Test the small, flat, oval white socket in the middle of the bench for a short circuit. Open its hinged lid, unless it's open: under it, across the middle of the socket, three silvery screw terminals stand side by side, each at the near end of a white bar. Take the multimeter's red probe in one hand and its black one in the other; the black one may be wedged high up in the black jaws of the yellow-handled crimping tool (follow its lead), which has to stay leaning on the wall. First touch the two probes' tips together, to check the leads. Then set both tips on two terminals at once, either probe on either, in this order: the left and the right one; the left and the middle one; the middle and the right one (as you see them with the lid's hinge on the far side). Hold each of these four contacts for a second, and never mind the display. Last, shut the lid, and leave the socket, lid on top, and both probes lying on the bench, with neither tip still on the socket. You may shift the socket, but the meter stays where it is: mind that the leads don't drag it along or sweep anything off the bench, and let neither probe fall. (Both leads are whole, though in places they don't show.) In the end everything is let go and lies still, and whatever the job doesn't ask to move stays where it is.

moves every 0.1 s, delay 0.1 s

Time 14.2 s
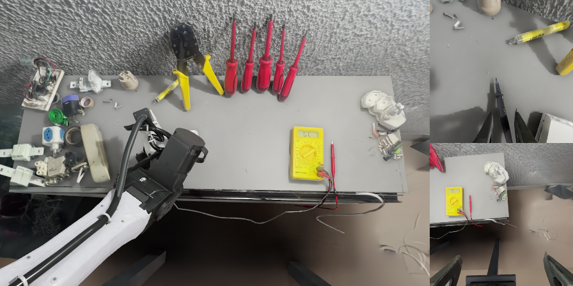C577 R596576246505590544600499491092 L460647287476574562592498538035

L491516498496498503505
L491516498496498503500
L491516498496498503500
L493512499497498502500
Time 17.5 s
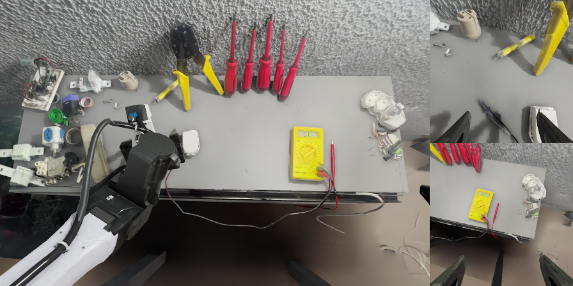C577 R574589256485585551598504522083 L460638289495569573599494513075

R457512509505486508500 L501514491498521501500
R458512508504486508500 L502514491499521501500
R457514508504485507500 L503514491499521500500
R456517509503484507500 L502513490499522500500
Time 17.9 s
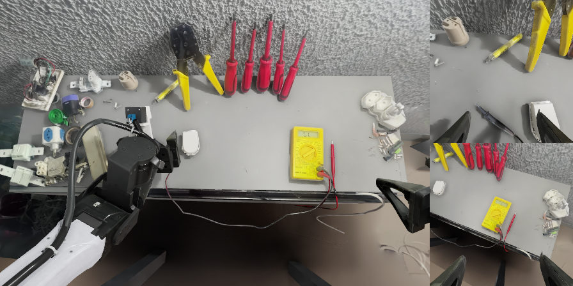C577 R560593262472579554592507538083 L460639289509565575600493495075

R457519509502484506500 L503512490499522500500
R457520509502484506500 L504512490500522500500
R456519509503483506500 L506511490500522500500
R457519507502483506500 L505512489500522500500
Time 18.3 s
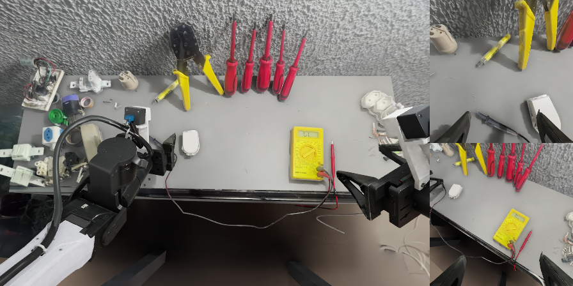C577 R549598266461575553586509550083 L460639289521563575598492480075

R457520507502483505500 L505512488500522499500
R456520507502482505500 L505512488500523499500
R457520507502482505500 L506513487500523499500
R457520506503482505500 L507514487501523498500
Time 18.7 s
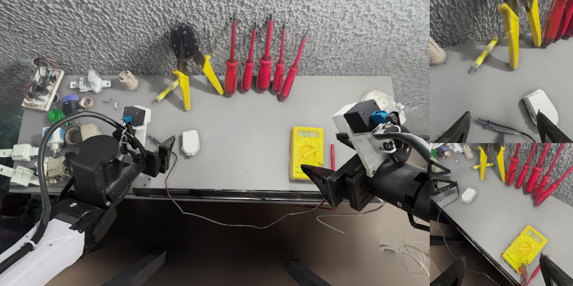C577 R535605272449570549575509565083 L460637290535559572592492461075

R456519506503482506500 L508516486500523498500
R457519505503482505500 L507519485499523499500
R457520505502482505500 L507519485499523499500
R456517506503482505500 L507516487500523498500
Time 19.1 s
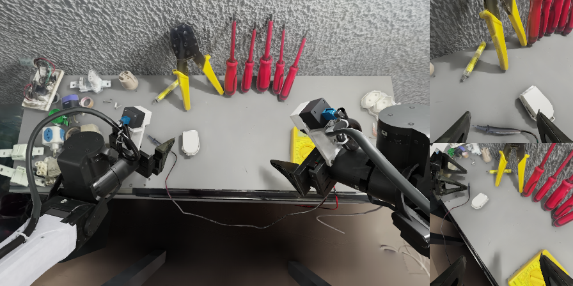C577 R525611275440567544565509575083 L461638289547557568585492448075

R456512508505482506500 L508512488501523498500
R454505512507482507500 L508509491502523497500
R453503513508481508500 L508505493503523497500
R454503512507481507500 L508505494504523496500
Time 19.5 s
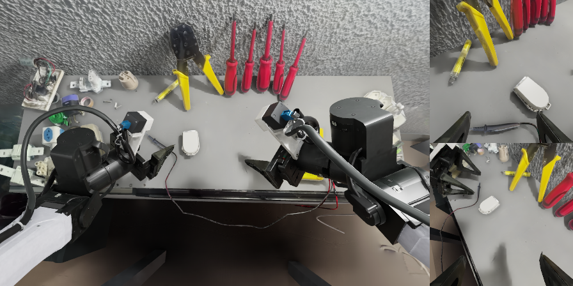C577 R513620279431563535552509585083 L461640288558556559575493434075

R454506511506481507500 L508504493504523496500
R453505512507481507500 L508505492504523496500
R454505511508481508500 L507503492504523495500
R456509509508481508500 L507503492505523495500
